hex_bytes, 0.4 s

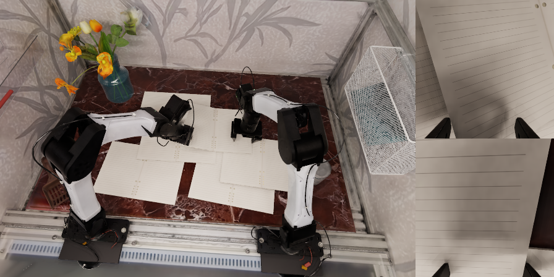R 155 843 523, -5 100 1, 100 5 -8, 68. L -78 808 516, 25 89 39, 93 -11 -35, 62. Camera 860, 2 85 53, 100 -2 0

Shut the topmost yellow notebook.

8008038008158007FF4C882884B80F9088075F759C
